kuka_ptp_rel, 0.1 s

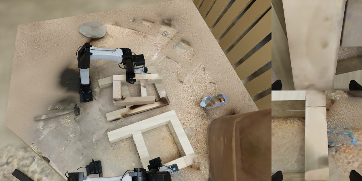R joints -10 85 69 -40 -9 -13, 383 -354 175, 58 5 -81, 9 -100 0, 93. L joints -5 104 86 -68 2 6, 353 277 115, 8 -3 -100, -20 -98 2, 94. Camera 242 -306 1106, 10 43 -90, 97 -23 0

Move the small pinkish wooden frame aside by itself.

R: GRIP(94.6)
L: PTP_REL {A1 -0.02, A2 0.23, A3 -0.46, A4 0.55, A5 -0.05, A6 -0.08}
L: GRIP(93.8)
